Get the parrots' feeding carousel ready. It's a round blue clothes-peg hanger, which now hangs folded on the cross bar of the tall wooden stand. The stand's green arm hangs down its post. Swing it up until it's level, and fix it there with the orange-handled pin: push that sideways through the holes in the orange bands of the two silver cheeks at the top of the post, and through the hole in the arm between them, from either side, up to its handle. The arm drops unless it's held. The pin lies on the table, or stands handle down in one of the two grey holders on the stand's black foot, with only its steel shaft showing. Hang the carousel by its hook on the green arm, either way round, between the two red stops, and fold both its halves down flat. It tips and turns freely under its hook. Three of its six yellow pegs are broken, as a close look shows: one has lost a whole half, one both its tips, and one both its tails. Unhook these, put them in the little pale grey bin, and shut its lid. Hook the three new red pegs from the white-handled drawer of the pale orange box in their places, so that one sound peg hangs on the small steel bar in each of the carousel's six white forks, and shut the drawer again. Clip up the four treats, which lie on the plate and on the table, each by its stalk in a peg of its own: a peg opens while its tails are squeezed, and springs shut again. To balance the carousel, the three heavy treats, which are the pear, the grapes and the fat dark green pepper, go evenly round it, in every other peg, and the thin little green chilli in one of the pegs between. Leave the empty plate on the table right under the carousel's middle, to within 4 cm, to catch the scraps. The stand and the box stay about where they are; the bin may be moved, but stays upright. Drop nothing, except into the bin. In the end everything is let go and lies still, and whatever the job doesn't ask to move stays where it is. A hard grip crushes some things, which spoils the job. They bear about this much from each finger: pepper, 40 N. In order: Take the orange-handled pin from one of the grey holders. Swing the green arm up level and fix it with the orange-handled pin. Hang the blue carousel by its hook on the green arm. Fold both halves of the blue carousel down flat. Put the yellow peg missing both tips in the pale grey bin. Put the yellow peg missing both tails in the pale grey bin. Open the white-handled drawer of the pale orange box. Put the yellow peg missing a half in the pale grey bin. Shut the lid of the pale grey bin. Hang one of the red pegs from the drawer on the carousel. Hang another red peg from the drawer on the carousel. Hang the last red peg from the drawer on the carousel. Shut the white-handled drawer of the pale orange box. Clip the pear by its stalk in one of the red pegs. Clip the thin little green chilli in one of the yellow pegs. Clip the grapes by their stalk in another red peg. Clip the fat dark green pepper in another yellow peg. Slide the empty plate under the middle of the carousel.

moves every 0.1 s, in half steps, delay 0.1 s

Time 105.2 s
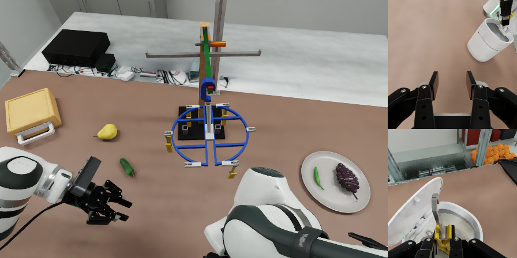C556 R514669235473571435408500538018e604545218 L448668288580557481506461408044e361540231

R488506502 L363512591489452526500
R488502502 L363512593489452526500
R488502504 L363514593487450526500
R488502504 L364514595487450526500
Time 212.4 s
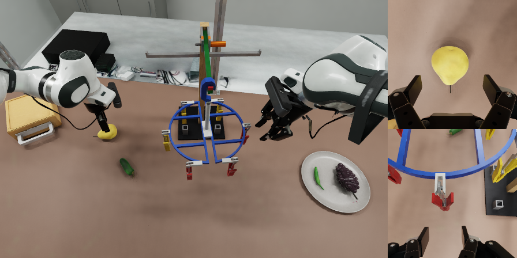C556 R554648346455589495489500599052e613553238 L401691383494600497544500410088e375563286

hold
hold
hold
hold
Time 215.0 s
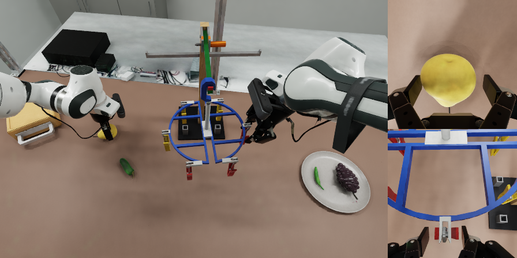C556 R541647343455589495489500599052e610553238 L399706382493600494543498410088e377570292

R499502504 L503510510
L503510510
L503510510
R502498498 L503508508
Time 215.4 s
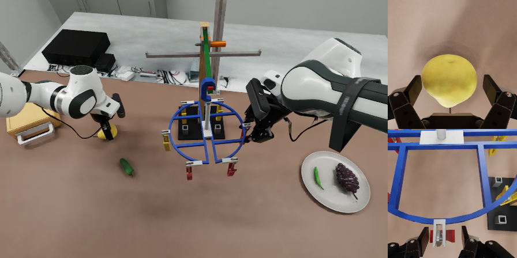C556 R540648344455589495489500599052e610554239 L399706383493600495543499410088e377571292

R501498496 L501506504
R501498496
R501498496
R501498496
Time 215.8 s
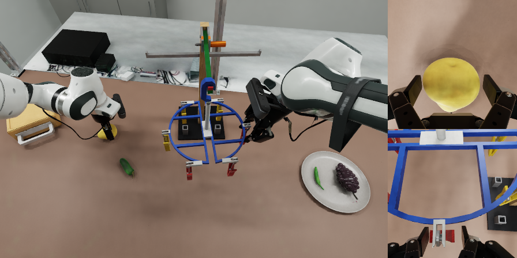C556 R540648344455589495489500599052e610554239 L400708384493600496544500410088e377571293

R501498496
R501498496
R501498496
R501498496500500500460 L500498500500500500460
R501498496500500500460 L500498500500500500460
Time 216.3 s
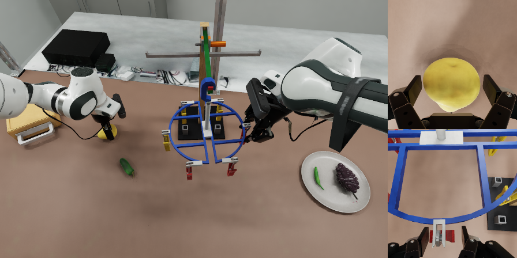C556 R540648344455589495489500599051e610554239 L400708384493600497544500410087e377571293

R501498496500500500460 L500498500500500500460
R501498496500500500466 L500498498500500500460
R503498495500500500481 L500500498500500500460
R504498497500500500482 L500500498500500500460
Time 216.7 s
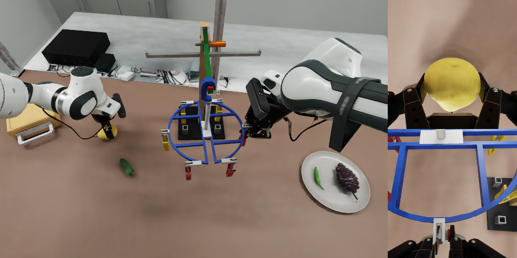C556 R540648344455589495489500599018e610554239 L400707384493600497544500410069e377571293

R503498495500500500482 L500500498500500500460
R503500495500500498482
R503500495
hold
hold
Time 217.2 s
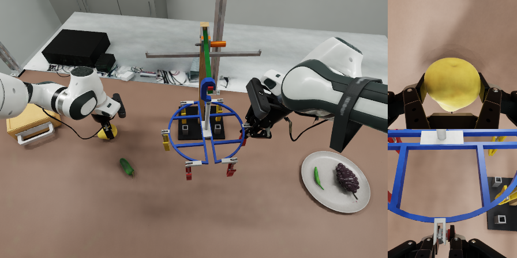C556 R541647344455589495489500599018e610554239 L400707384493600497544500410069e377571293

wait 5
L500476498
L500452498
R500502482500516500490 L500430498
R499502466500532500490 L499412494
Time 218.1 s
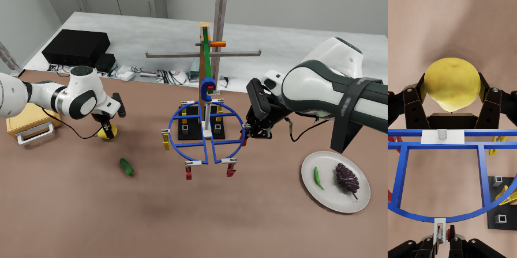C556 R541648344455589495490500599018e610553238 L400706385493600498544501410069e377570292

R497500450500546502490 L498406488
R494496438502552502490 L498406486
R491492431503556504490 L498432484
R489492431503556506490 L500460482
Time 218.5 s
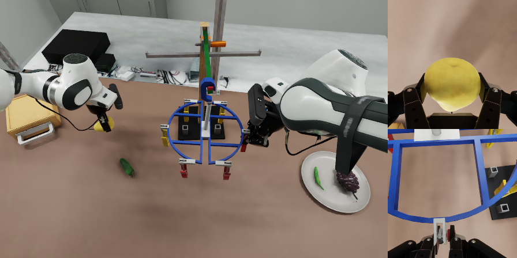C556 R540649338457590504511501599018e610549231 L400693386493600499544502410069e376566288

R485492433503558506490 L500484482
R483492436503558506490 L502496484494502499490
R478492440503556506490 L502498486494502499490
R476494445505556503490 L502494488
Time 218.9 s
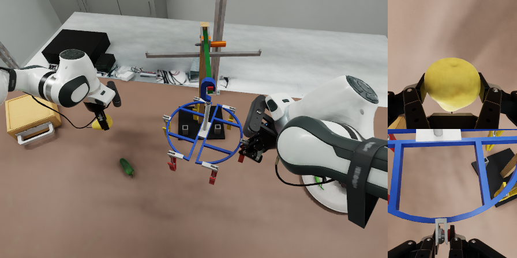C556 R537648329460590516539501592018e610544219 L399691385493600498545502410069e375564286

R475494451504556501490 L503494492
R471494453504556501490 L505492495
R466492456505554503490 L506492497
R464494460503554504490 L504494499
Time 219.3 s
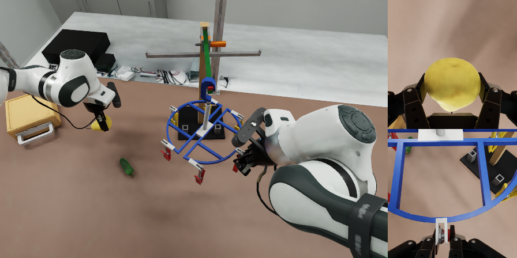C556 R533648321467590528564500577018e611542212 L399690384492600497544501410069e375563286

R461494465503554504490 L504496501
R459494467503554504490
R454494474503554504490
R452496476503554504490
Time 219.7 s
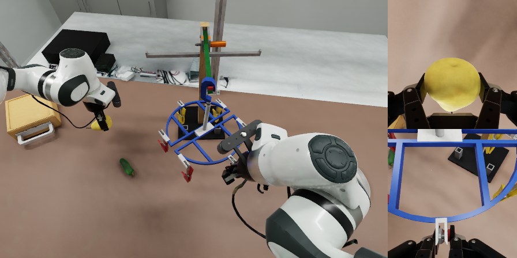C556 R526648314477590537583499556018e610542209 L400690383492600496544500410069e375563286

R451496484501554504490
R450496491498554502490
R443498500496554503490
R434502505496554503490
